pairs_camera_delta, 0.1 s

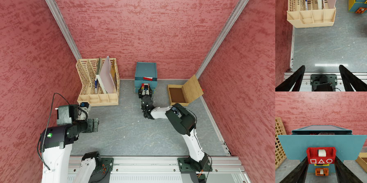R 64 -34 846, 5 -82 57, 100 4 -4, 59. L -268 177 578, -1 14 99, 100 0 1, 88. Camera 799, 1 -63 -78

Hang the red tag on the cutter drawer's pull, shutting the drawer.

R: position x=+0 y=-16 z=+12 rotation rx=-0.1 ry=-0.1 rz=-0.1 grip=-41 | L: position x=+0 y=+0 z=+0 rotation rx=-0.1 ry=+0.0 rz=+0.0 grip=+1
